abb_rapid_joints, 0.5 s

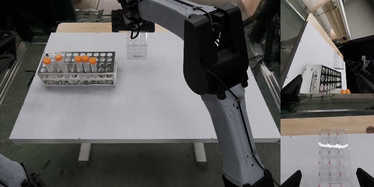R joints 29 134 120 -37 17 22, 552 20 121, 66 3 -75, 2 -100 -3, 93. L joints 41 108 66 -4 63 -27, 424 394 143, 82 -47 -33, 8 -46 88, 94. Camera -61 3 570, 58 -1 -82, -1 -100 0
T_ROB_R: MoveAbsJ [29.1,134.3,119.9,-37.1,17.4,22.4], vmax, fine, tool0;
T_ROB_R: g_MoveTo 92.9;
T_ROB_L: MoveAbsJ [40.6,107.7,66.0,-3.9,63.1,-26.9], vmax, fine, tool0;
T_ROB_L: g_MoveTo 93.9;

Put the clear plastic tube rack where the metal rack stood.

T_ROB_R: MoveAbsJ [28.1,134.5,118.6,-36.1,16.3,21.4], vmax, fine, tool0;
T_ROB_R: g_MoveTo 94.1;
T_ROB_L: MoveAbsJ [40.6,107.7,66.0,-3.9,63.1,-26.8], vmax, fine, tool0;
T_ROB_L: g_MoveTo 94.3;
